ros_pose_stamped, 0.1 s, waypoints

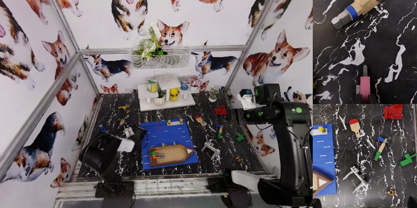R 212 -311 345, 52 0 -85, 0 -100 0, 90. L 307 262 17, 63 41 -66, 46 -88 -11, 9. Camera -145 74 863, 66 -1 -75, -3 -100 -2
right_pose: {position: {x: 0.2118, y: -0.3113, z: 0.3448}, orientation: {x: -0.962, y: 0.002, z: -0.271, w: 0.002}}
right_gripper: {position: 0.0899}
left_pose: {position: {x: 0.3066, y: 0.2622, z: 0.0169}, orientation: {x: -0.890, y: -0.194, z: -0.386, w: 0.145}}
left_gripper: {position: 0.0090}

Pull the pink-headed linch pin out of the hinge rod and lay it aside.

right_pose: {position: {x: 0.2119, y: -0.3113, z: 0.3446}, orientation: {x: -0.962, y: 0.003, z: -0.272, w: 0.002}}
right_gripper: {position: 0.0900}
left_pose: {position: {x: 0.3267, y: 0.2529, z: 0.0283}, orientation: {x: -0.867, y: -0.218, z: -0.436, w: 0.104}}
left_gripper: {position: 0.0000}
